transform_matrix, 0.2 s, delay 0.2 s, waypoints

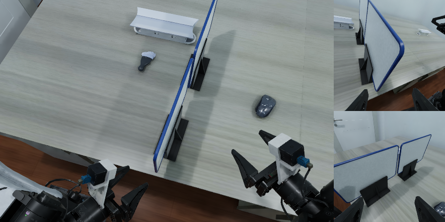R 237 -172 311, 64 72 -25, 75 -66 1, 76. L 110 59 243, 81 -50 -31, -41 -85 32, 65. Camera 60 -33 807, 38 10 -92, 26 -96 0
right matrix: 0.157 0.748 0.645 0.237 0.196 -0.664 0.722 -0.172 0.968 0.013 -0.251 0.311; gripper: 0.076
left matrix: 0.425 -0.413 0.806 0.110 0.126 -0.854 -0.505 0.059 0.896 0.316 -0.311 0.243; gripper: 0.065

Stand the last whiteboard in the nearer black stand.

right matrix: 0.157 0.746 0.647 0.237 0.196 -0.666 0.720 -0.172 0.968 0.014 -0.251 0.311; gripper: 0.077
left matrix: 0.446 -0.447 0.775 0.103 0.136 -0.822 -0.553 0.067 0.884 0.352 -0.306 0.241; gripper: 0.070
